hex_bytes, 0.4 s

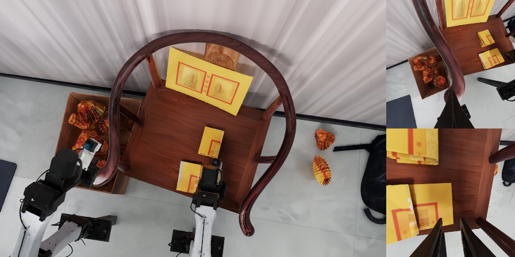R 92 1304 52, 26 94 23, 95 -20 -24, 34. L -319 1053 118, 29 84 47, 85 0 -52, 0. Camera 1374, 0 98 21, 100 0 0

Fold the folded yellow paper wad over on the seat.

7CE7FC89B7DE8087FCA2D800800800800800800FFF
